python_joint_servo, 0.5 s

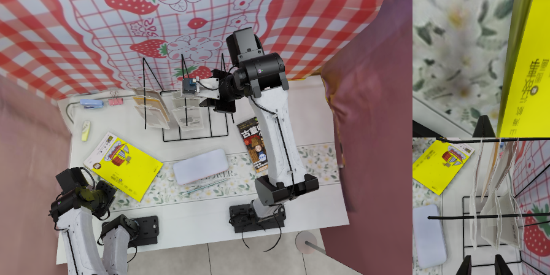R joints 10 106 124 -93 -35 -74, 341 -75 305, 12 60 -79, 99 -7 10, 24. L joints 27 57 32 -63 4 -26, 122 280 51, 6 -4 -100, 80 -60 7, 0. Camera 101 -53 910, 22 -3 -98, -12 -99 0
right.servo_j([0.168, 1.845, 2.159, -1.618, -0.609, -1.287])
right.gripper.move(0.024)
left.servo_j([0.469, 0.993, 0.552, -1.099, 0.068, -0.457])
left.gripper.move(0.000)

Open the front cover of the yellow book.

right.servo_j([0.168, 1.864, 2.159, -1.630, -0.665, -1.295])
left.servo_j([0.468, 0.994, 0.552, -1.099, 0.068, -0.457])
